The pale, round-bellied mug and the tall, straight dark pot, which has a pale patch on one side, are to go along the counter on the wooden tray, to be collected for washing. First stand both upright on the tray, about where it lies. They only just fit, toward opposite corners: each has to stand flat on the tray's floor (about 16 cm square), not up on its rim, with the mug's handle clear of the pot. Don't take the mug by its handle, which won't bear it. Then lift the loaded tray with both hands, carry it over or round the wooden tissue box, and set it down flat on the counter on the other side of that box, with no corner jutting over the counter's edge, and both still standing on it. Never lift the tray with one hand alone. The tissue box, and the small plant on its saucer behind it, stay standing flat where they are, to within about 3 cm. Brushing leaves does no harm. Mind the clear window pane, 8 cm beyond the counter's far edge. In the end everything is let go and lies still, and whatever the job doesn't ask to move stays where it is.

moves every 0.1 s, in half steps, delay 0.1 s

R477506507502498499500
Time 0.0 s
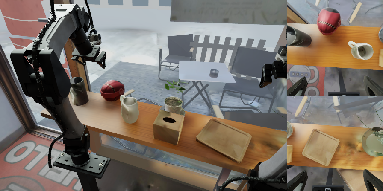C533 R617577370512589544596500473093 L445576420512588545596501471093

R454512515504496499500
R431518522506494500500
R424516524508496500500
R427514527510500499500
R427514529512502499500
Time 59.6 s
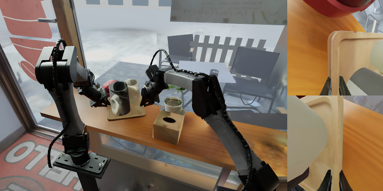C533 R499640430450585518586548516015 L453640432549580536582444512015

R469516521507496523490 L528522517510508483490
R469522515504498522490 L520524511508506485490
R473524508501498516490 L515520500505506488490
R478522502500500515490 L511514495504504491490
R479520500499500513490 L507508494502504493490
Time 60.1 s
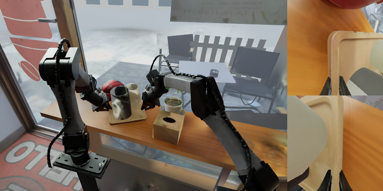C533 R500647431450585516586547517015 L454648432549580536582444514015

R480516504499502513490 L507504496502504493490
R487510504500502508490 L508500498504504493490
R488510503502504506490 L508500500502504493490
R492516500499504504490 L505502496502504493490
R494518500499504502490 L505504495500504494490
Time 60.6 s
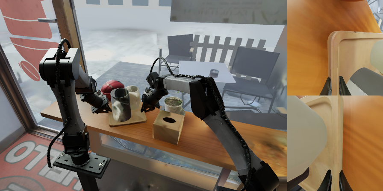C533 R499650429449585513586549516015 L453650430547581534582445516015

R498518499500506500490 L504504493500504494490
R499522498499506498490 L502504493498504494490
R501520498499506498490 L502504493498504494490
R502514501501506496490 L504500499502504493490
R503514503501506496490 L504498499502504493490
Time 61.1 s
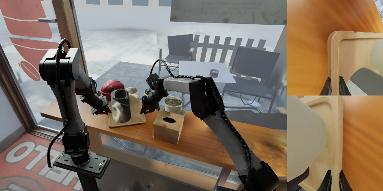C533 R499651428448585511585550516015 L453651429546582533583447517015

R503514503501506496490 L504498499502504493490
R501512504501506496490 L504498499502504493490
R501514504501506496490 L504498499502504493490
R503512503501506496490 L506498498502504493490
R503512503501506498490 L506498498502504493490
R505512505501506498490 L508498500502504493490
R507510504501506498490 L510498497500502494490
R507510504 L510498497498502492490
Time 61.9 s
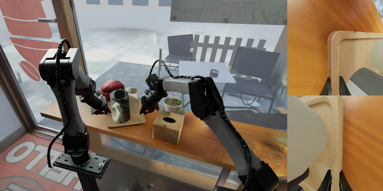C533 R498652428448585513585550516015 L452651429546582533583447516015

R507510504 L510498497498502494490
R507510504 L509498495498500494490
R505510503 L509498495498500494490
R505510503 L509498495498500494490
R502506501499502498514 L503498497499500496514
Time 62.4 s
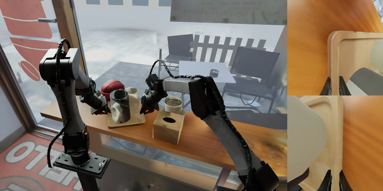C533 R498651428449585513586549515015 L452651429547582534583446515015

R500500500500500500512 L500500500500500500512
R500498500500500500512 L500498500500500500512
R508498500 L489500499498498507500
R511484495 L487488498498498507500
R512468492 L480476497498498507500
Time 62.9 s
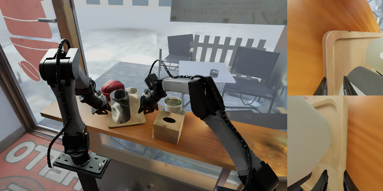C533 R497651428449584515586549515027 L454650429550580534581443513028

R519442486 L472458496498498507500
R523418479 L462440496498496509500
R529388471496498501506 L450440493496496514500
R536374465496498501506 L436456481487492520500
R546374458493498498511 L423460472480490524507
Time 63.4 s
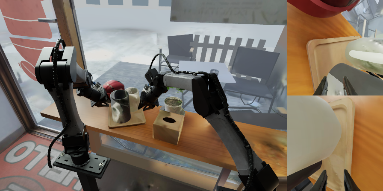C533 R497640426448584517585550517031 L454636432558572538576436505028

R554382449491498496508 L418452469479490527507
R556394449488498495510 L417440472479490527511
R553396454488500495507 L418434469479492527508
R545428468491500496500 L431462461474492526509
R540458478491500496500 L444490456472494525505
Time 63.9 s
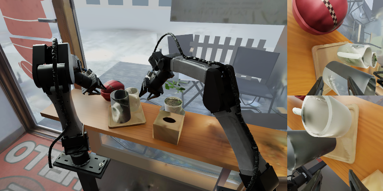C533 R501619420447583517585550517046 L446619435557571541576435505041

R535486486490500494500 L453514453469492523500
R533500491490500494500 L453520459472492525500
R530498496493500496500 L451520468476492526500
R529496498493500498500 L451520472479492527500
R522496498 L451520472479490527500
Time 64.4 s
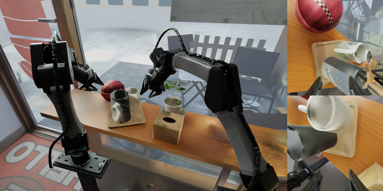C533 R502614417448584515585550516046 L444611433558572539576435505045

R517496501 L451522474478490525500
R513502501 L451526474478490525500
R504504499 L454532476478490525500
R499504498 L456536475478490525500
R498504499 L457538475479490527500
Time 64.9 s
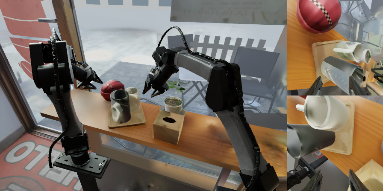C533 R505613417449585513585550515046 L443609433558571539576435505045

L456538477479490527500
L456538477479490527500
L457536479480492526500
L458534485482492526500
L464532490486494525500
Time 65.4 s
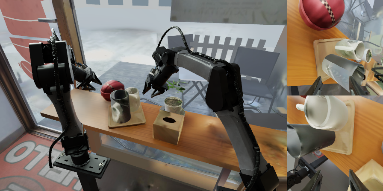C533 R505613417448585513585550515046 L442610431557574536576436509045

L469528492488494522500
L474524495491496519500
L479518498494496516500
L484512501497498511500
L490506501500498508500
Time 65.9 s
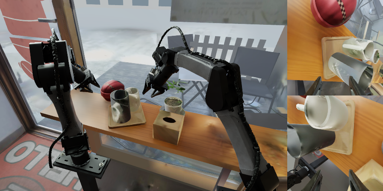C533 R505613417448585513585550515046 L439613430551580533581443513045

L494502502
hold
hold
hold
hold
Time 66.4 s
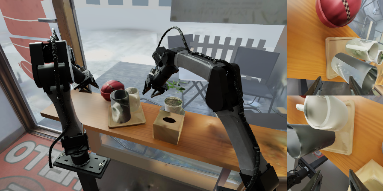C533 R505614417448585513585550515046 L437614430548581533583446514045

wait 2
L503498497
L503500497
L503498497
L503500497
L503500497
L503500497
L503500497
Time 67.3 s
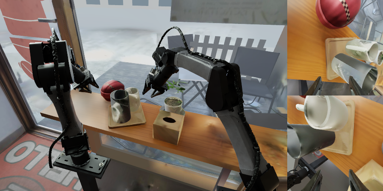C533 R505614417448585513585550515046 L437614430548581534583446514045

hold
hold
hold
hold
hold
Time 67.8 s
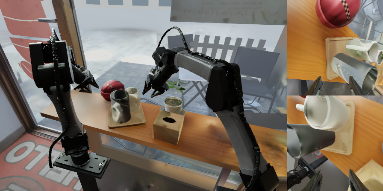C533 R505614417448585513585550515046 L437614430548581534583446514045

hold
hold
hold
hold
hold
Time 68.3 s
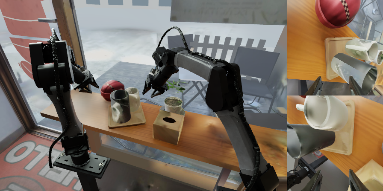C533 R505614417448585513585550515046 L437614430548581534583445514045

done
